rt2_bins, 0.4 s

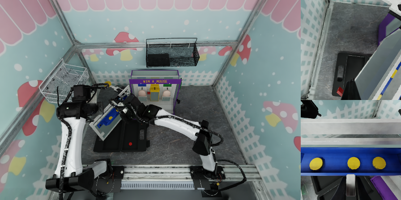R 274 210 256, 41 70 -59, 86 -51 -1, 12. L 270 334 304, 57 7 -82, 11 -99 -1, 0. Camera -126 37 881, 62 1 -78, 0 -100 -1

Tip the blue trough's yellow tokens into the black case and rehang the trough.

0 128 127 128 128 128 128 255 128 128 128 128 128 128 255
